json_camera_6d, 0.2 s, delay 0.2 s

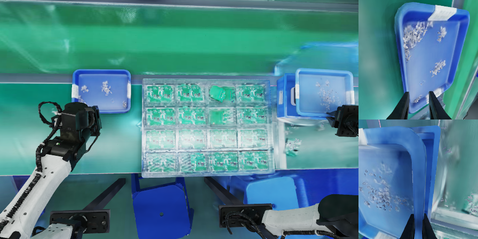R 540 -14 729, -4 -24 97, -6 97 23, 10. L -305 -29 740, -6 -47 88, 3 -88 -47, 26. Camera 816, 7 -10 -99
{"right": {"position": [0.540, -0.014, 0.729], "rotation": [0.997, 0.046, 0.055, -0.058, 0.970, 0.234], "gripper": 0.010}, "left": {"position": [-0.305, -0.029, 0.740], "rotation": [-0.998, -0.001, -0.070, 0.034, -0.881, -0.473], "gripper": 0.026}}

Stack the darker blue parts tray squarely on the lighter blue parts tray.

{"right": {"position": [0.537, -0.007, 0.755], "rotation": [0.997, 0.047, 0.064, -0.060, 0.973, 0.223], "gripper": 0.000}, "left": {"position": [-0.313, -0.015, 0.761], "rotation": [-0.997, 0.015, -0.073, 0.022, -0.873, -0.487], "gripper": 0.031}}
